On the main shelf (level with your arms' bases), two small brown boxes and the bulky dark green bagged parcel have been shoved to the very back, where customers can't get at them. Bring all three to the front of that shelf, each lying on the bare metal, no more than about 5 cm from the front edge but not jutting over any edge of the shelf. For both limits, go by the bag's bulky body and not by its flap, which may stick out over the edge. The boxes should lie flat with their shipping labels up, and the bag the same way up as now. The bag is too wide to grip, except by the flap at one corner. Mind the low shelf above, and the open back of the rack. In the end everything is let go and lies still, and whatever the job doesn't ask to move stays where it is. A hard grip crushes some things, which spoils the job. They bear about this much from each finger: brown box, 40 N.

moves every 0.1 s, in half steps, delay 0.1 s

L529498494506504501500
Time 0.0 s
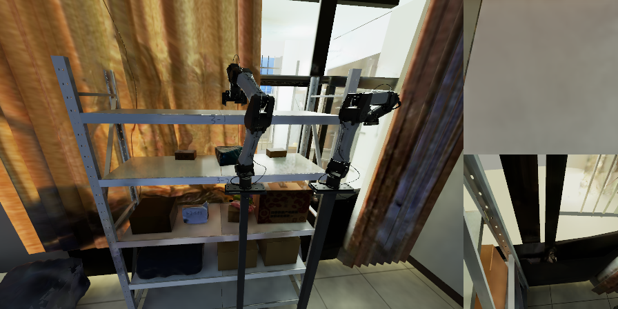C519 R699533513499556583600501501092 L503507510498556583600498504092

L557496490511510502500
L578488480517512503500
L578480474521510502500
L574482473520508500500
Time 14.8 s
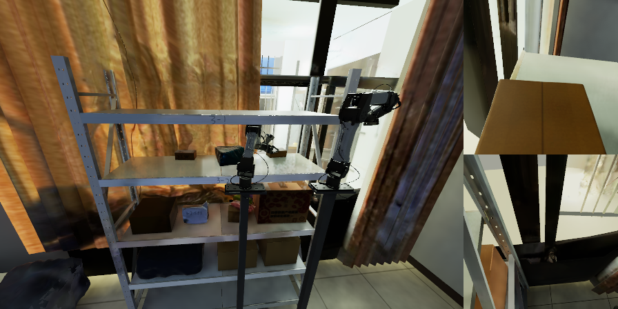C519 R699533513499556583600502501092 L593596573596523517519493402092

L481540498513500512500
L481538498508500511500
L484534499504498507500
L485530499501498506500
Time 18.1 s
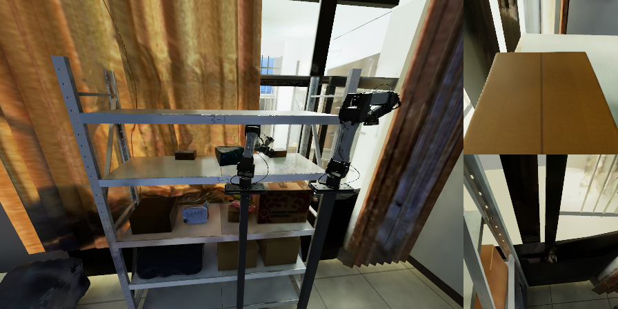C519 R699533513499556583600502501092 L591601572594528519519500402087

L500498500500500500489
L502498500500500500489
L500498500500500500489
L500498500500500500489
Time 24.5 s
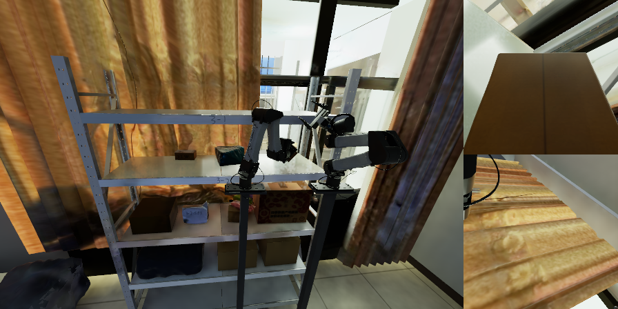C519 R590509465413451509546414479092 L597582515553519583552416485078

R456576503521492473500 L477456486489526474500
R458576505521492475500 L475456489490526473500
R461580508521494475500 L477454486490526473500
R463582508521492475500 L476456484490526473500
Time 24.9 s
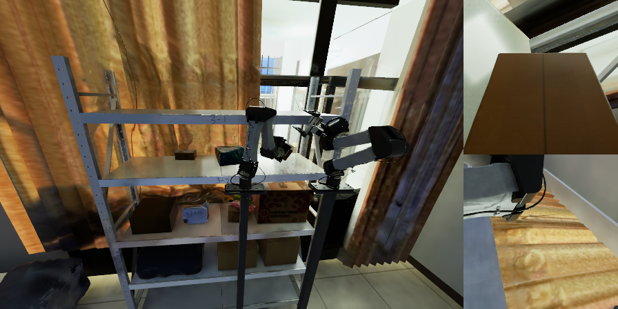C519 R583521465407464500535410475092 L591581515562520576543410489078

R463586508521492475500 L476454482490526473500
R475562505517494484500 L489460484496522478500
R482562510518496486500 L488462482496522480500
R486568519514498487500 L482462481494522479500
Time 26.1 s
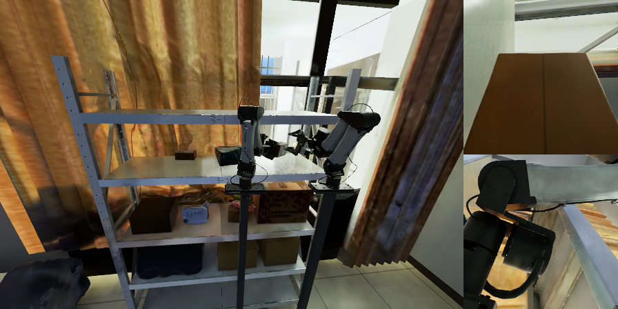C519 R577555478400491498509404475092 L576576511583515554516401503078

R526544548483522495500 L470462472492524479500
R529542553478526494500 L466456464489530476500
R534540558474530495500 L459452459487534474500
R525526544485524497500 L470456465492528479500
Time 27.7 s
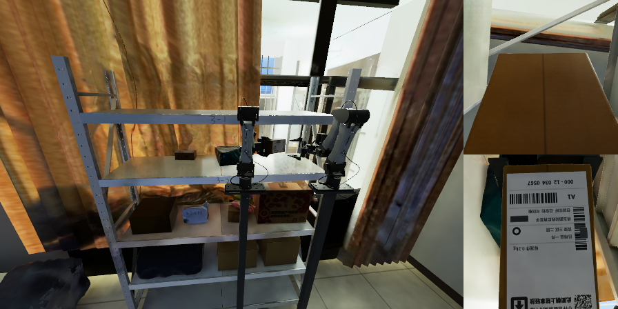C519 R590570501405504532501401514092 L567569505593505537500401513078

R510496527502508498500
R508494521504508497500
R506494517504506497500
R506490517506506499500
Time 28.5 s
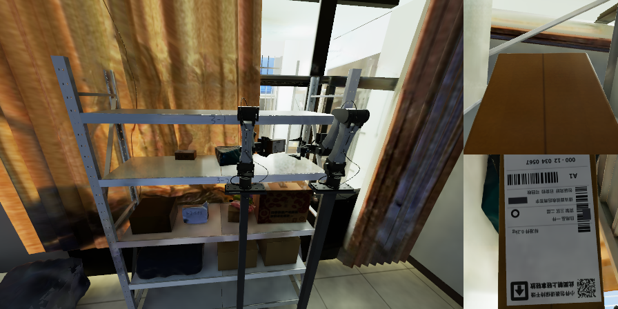C519 R591570504407505535500401515092 L567569505593505537500401513078

R501496504
hold
hold
R487494498500502500500
R477486499502504498500
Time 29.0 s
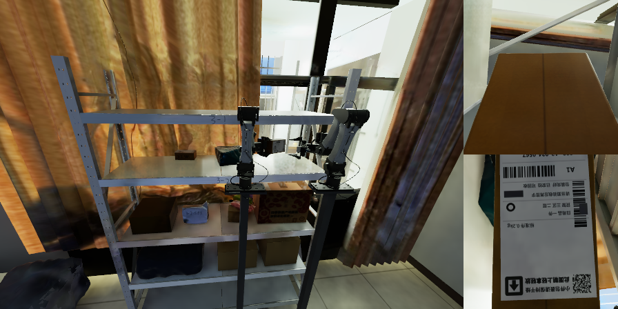C519 R591569505407505536500401514092 L567569505593505537500401513078

R476488501
R476494505
R479502508
R481504508
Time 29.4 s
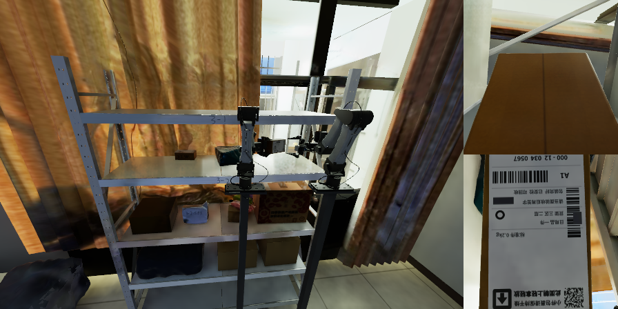C519 R588568505408506538499401513092 L567569505593505537500401513078

R487504507
R491504504
R492504500
R491504498
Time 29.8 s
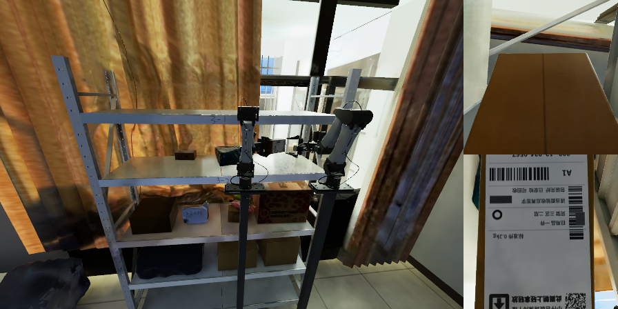C519 R587568506408506539499401512092 L567569505593505537500401513078

R493504497
R493504497
R493504497
R496502499
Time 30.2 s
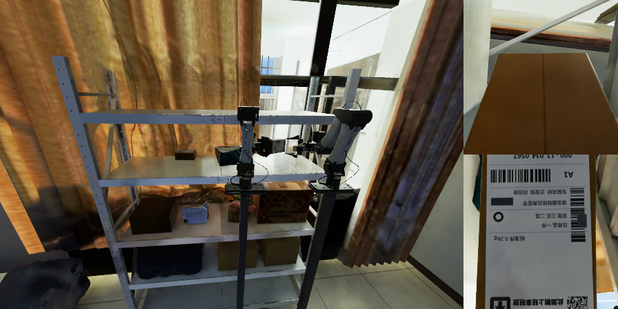C519 R587568506408506538499401513092 L567569505593505537500401513078

hold
hold
hold
hold
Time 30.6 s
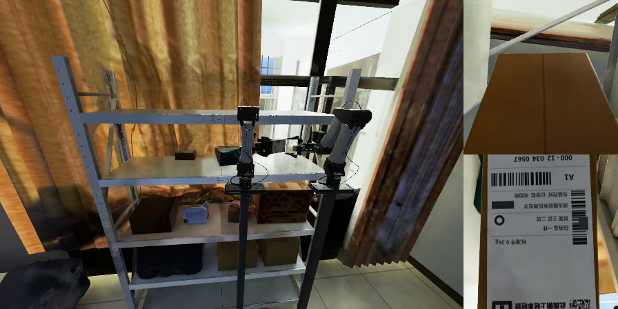C519 R586568506408506538499401514092 L567569505593505537500401513078

R493500504
R485500507
R478502511
R474502513
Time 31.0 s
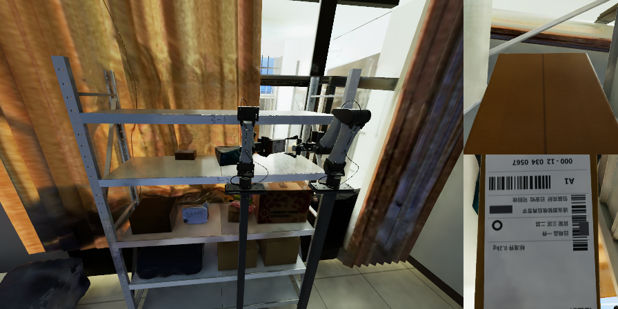C519 R584568506407506536499401513092 L567569505593505537500401513078

R471502516
R473502518498504500500
R477502519
R489504515
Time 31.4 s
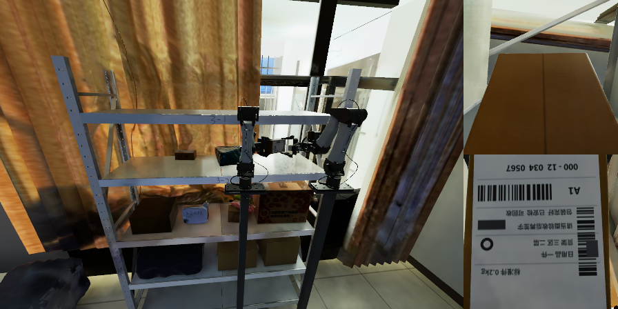C519 R579568508407506536499401513092 L567569505593505537500401513078

R490502510
R489502508
R486502509
R486502511
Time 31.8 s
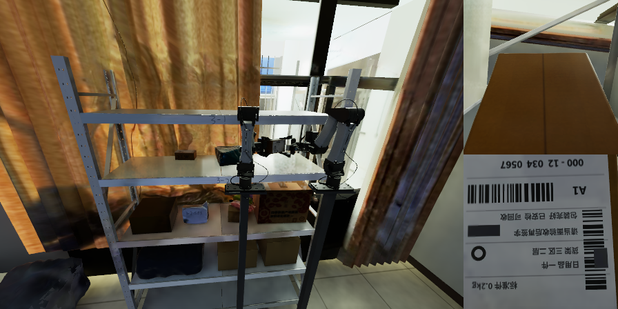C519 R577569509407506537499401514092 L567569505593505537500401513078

R486502511
R489502508
R495502505
hold
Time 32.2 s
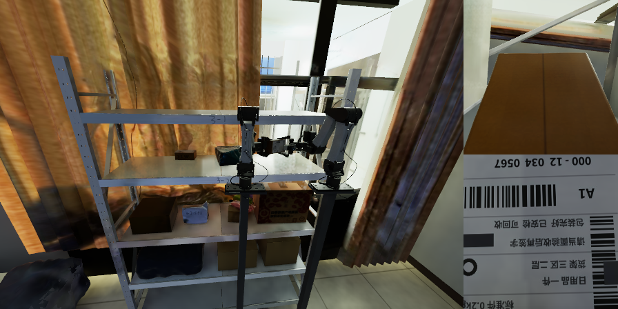C519 R574569510407506537499401514092 L567569505593505537500401513078

hold
hold
hold
R500500500500500500495
R500500500500500500495
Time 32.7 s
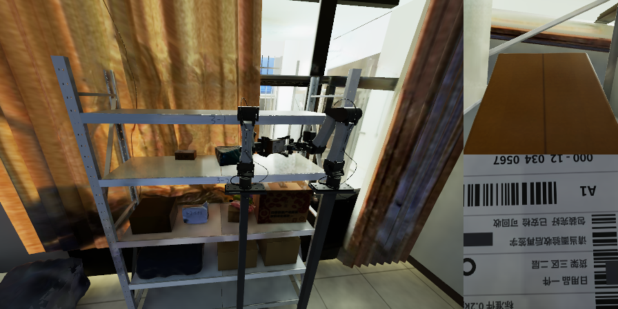C519 R574569511408506538499401514091 L567569505593505537500401513078

R500500500500500500490
R500500500500500500490
R500500500500500500490
R500500500500500502490
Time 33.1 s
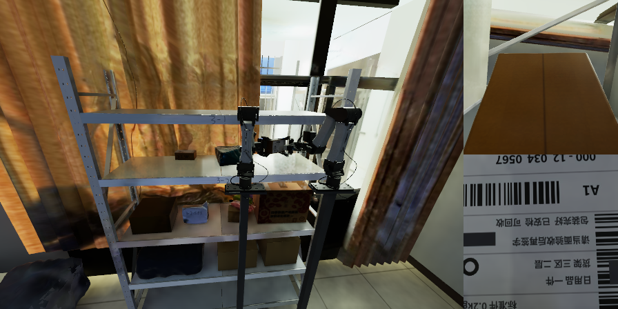C519 R574569511408506538499401514082 L567568505593505537500401513078

R500498500500500502495
R502500500498500500495
R502500500498500500495
R502498500498500500505
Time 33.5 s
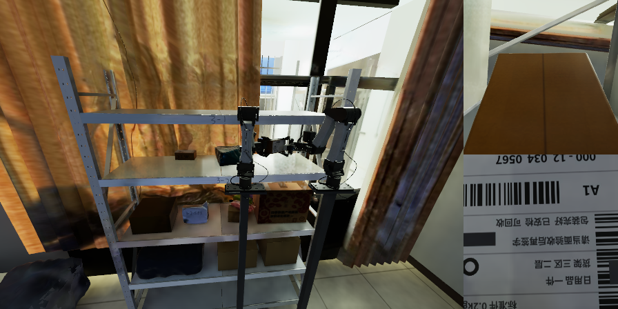C519 R574569511408506538499401514082 L567568505593505538501401512078

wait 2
L500500500498500500515
L500500500498500500515
L500500500500500500509
R502496500
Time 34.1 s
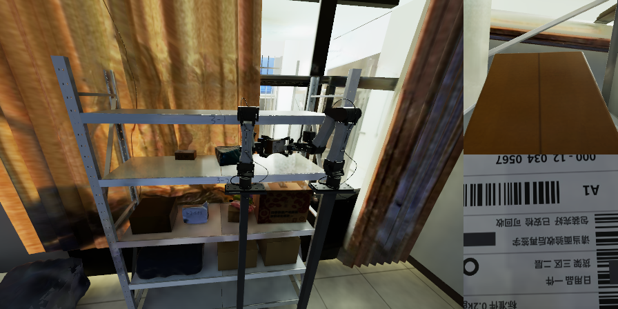C519 R574570511408507538500401516082 L567568505593505538500401513092

R502496500
R500496500
R514498507 L490502492
R528500515 L478500482
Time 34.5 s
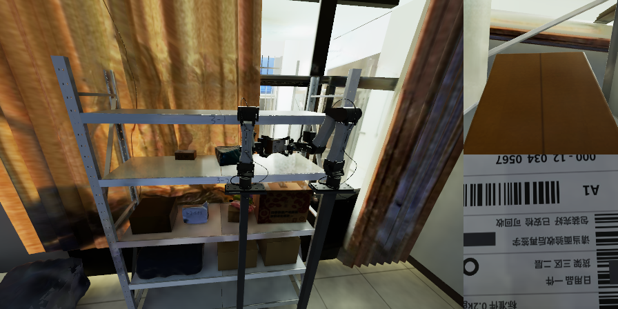C519 R574569511408506538500401516082 L567568505592505538500401513092

R545502519 L461498467
R555504517504496499500 L452496455
R548510513494500499500 L450516465509500514500
R534516507484504501500 L451538481516496527500
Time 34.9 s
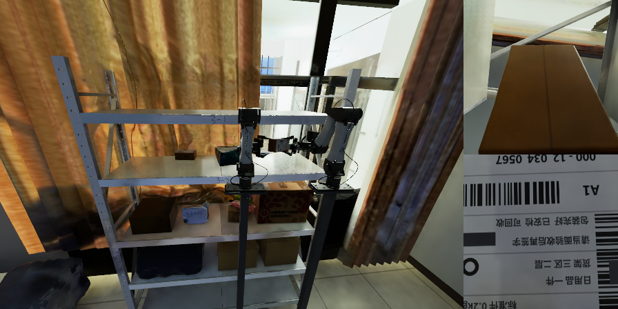C519 R584569515410506543501401516082 L558569502590508543501402518092

R517516503475512505500 L450540494528492537500
R513512503469520508500 L445536503540490545500
R513518505461528510500 L442524508545490550500
R516530507455534511500 L436518515548490554500
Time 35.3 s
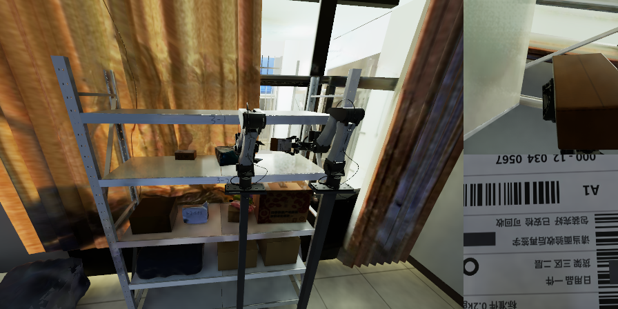C519 R587570517413509548505404526082 L550578500585522548514403519092

R513534505453536512500 L428510519548490557500
R513536505453538512500 L426508519545490560500
R516536507455538511500 L423504514541492563500
R516536507456538513500 L419502513538492564500
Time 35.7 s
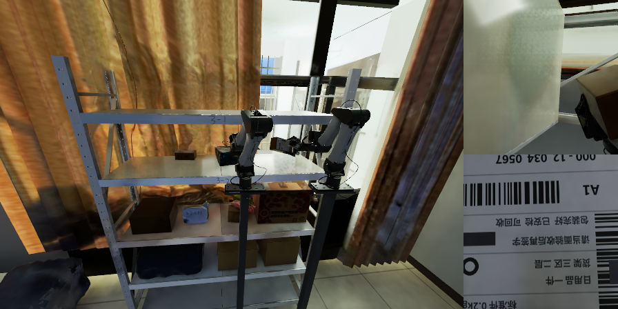C519 R588573518422517560515412545082 L539584499574536557536407511092

R518538507456540513500 L414500509536494564500
R517538505456540513500 L411498506532494565500
R519538504458540515500 L410496500528496566500
R519536504458542515500 L407492496526498566500
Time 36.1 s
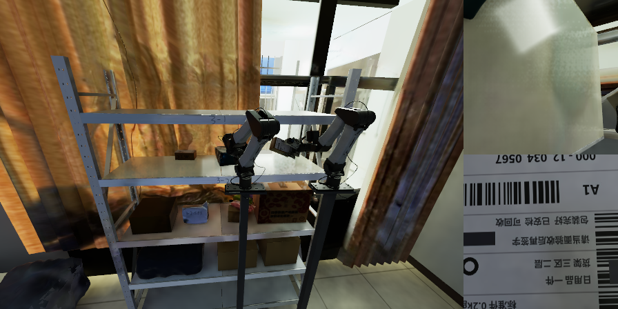C519 R590577519433527569530425559082 L527587498558548566559419508092

R519536502458542515500 L405490493522498569500
R519532502460542514500 L404488489520500569500
R518524507464542515500 L405488487518500568500
R516518509466542515500 L407490484514500567500
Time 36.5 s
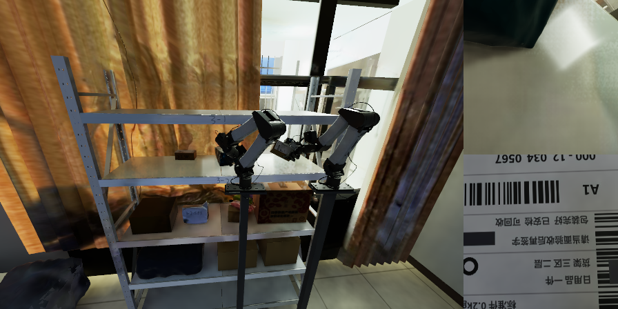C519 R594586518448543573548444567082 L510588495535559573581442508092

R513508512469544517500 L411492484514502567500
R513504514471544516500 L411494485511502565500
R513502512471544518500 L413498493511504563500
R512504510471544518500 L413500502509504564500
